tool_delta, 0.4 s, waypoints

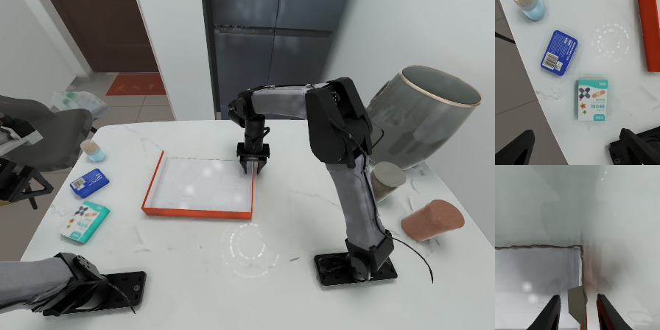R 40 546 388, 1 97 -26, 100 -2 -3, 38. L -460 388 225, 9 95 29, 96 -1 -27, 86. Camera 568, 3 80 60, 100 -4 0

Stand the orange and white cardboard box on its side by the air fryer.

R499499499501499500501 L499501500500500500501
